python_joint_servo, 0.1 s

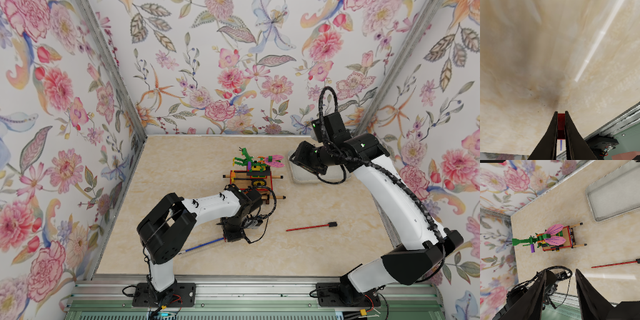R joints 27 87 103 -69 -3 46, 324 -128 315, 51 33 -80, -17 -86 -47, 40. L joints -49 105 67 -60 -2 22, 191 92 34, -5 13 -99, -95 -31 1, 9. Camera -137 60 876, 64 -1 -77, 0 -100 1
right.servo_j([0.479, 1.518, 1.806, -1.212, -0.059, 0.806])
right.gripper.move(0.040)
left.servo_j([-0.861, 1.828, 1.176, -1.056, -0.037, 0.388])
left.gripper.move(0.009)

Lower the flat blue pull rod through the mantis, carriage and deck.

left.servo_j([-0.890, 1.583, 1.181, -1.262, -0.044, 0.355])
left.gripper.move(0.000)
